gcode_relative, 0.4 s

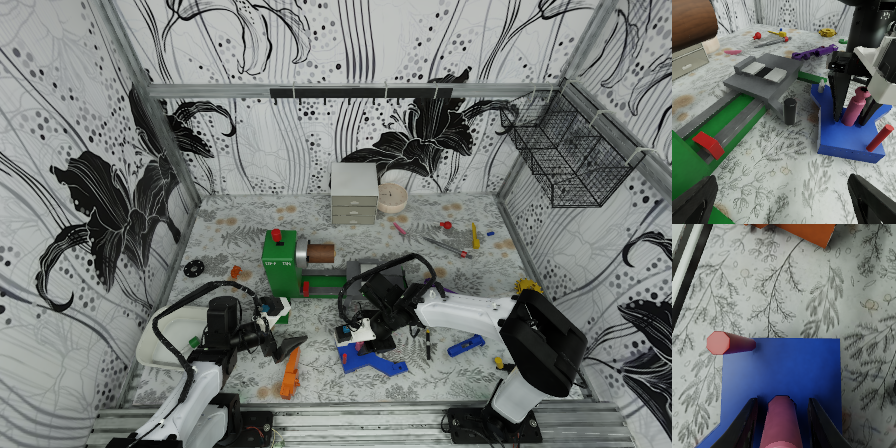R 173 -4 48, -13 48 -87, 96 27 1, 39. L 210 162 108, 43 -83 -37, -89 -46 0, 95. Camera -125 60 884, 64 -1 -77, -1 -100 0

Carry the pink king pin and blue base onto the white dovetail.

T1 G91 G1 X0.5 Y0.0 Z-0.6 A0.0 B0.0 C0.0 S5.4
T2 G91 G1 X0.0 Y0.0 Z0.0 A0.0 B0.0 C0.0 S95.0
